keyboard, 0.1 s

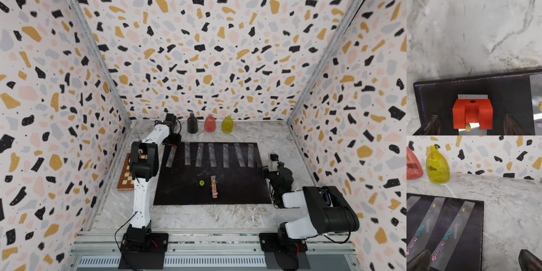R 346 785 483, -7 27 96, 99 -6 9, 92. L -175 842 647, 3 95 30, 100 0 -10, 60. Camera 878, 1 76 65, 100 -1 0

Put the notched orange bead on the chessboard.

L> x1
